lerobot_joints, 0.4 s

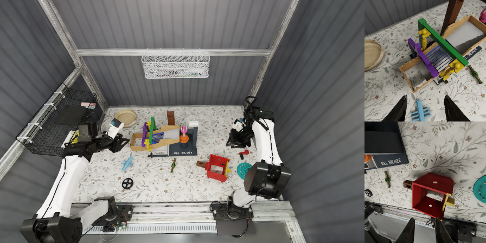R joints -15 90 90 -91 -21 -2, 267 -303 214, 5 37 -93, -18 -91 -37, 26. L joints 4 63 60 -46 29 28, 299 246 240, 62 -45 -65, -58 -81 0, 47. Camera -119 -55 894, 63 0 -78, -1 -100 -1
{"right_j1.pos": -14.8, "right_j2.pos": 89.7, "right_j3.pos": 89.9, "right_j4.pos": -91.2, "right_j5.pos": -21.5, "right_j6.pos": -2.3, "right_grip.pos": 29, "left_j1.pos": 4.3, "left_j2.pos": 62.8, "left_j3.pos": 60.0, "left_j4.pos": -45.5, "left_j5.pos": 29.2, "left_j6.pos": 28.3, "left_grip.pos": 51}

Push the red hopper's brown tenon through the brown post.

{"right_j1.pos": -16.7, "right_j2.pos": 90.5, "right_j3.pos": 85.5, "right_j4.pos": -86.7, "right_j5.pos": -28.8, "right_j6.pos": -27.2, "right_grip.pos": 28, "left_j1.pos": 4.3, "left_j2.pos": 62.8, "left_j3.pos": 60.0, "left_j4.pos": -45.5, "left_j5.pos": 29.2, "left_j6.pos": 28.3, "left_grip.pos": 51}
